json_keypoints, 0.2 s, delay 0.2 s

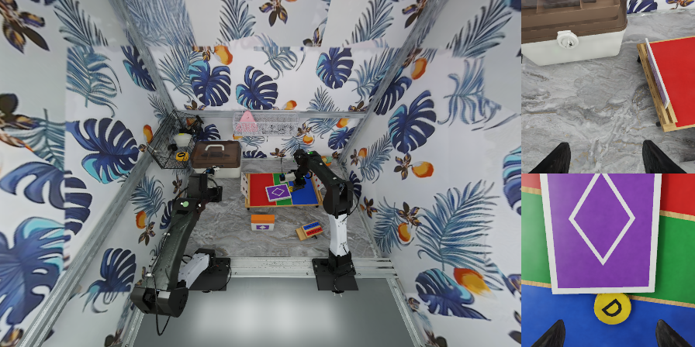R 412 -135 127, -3 25 -97, 98 20 2, 73. L 284 278 270, 73 -6 -69, -9 -100 -1, 59. Camera -122 62 899, 63 0 -78, 0 -100 1
{"right": {"points": [416.5, -165.6, 243.0, 366.9, -144.5, 126.2, 457.8, -125.7, 127.9]}, "left": {"points": [197.2, 285.9, 352.4, 280.5, 238.8, 269.9, 287.9, 317.9, 270.4]}}

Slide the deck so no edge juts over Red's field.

{"right": {"points": [414.8, -165.8, 240.2, 362.7, -145.7, 124.2, 454.0, -126.3, 124.1]}, "left": {"points": [197.1, 285.9, 352.2, 280.5, 238.6, 269.7, 287.9, 318.0, 270.2]}}
